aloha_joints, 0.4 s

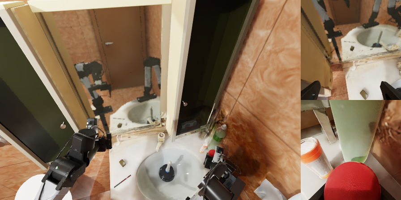R joints -53 93 19 41 -30 -19, 275 -448 43, 83 -28 -48, -32 -95 0, 60. L joints -23 53 67 -48 -19 -13, 280 176 316, 84 1 -54, 0 -100 -1, 92. Camera -69 -60 895, 71 -1 -71, -3 -100 -1
[-0.404, 0.926, 1.164, -0.846, -0.333, -0.222, 1.00, -0.929, 1.631, 0.323, 0.724, -0.515, -0.339, 0.65]

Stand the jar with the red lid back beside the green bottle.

[-0.404, 0.926, 1.164, -0.846, -0.333, -0.222, 1.00, -0.932, 1.634, 0.316, 0.734, -0.518, -0.341, 0.83]
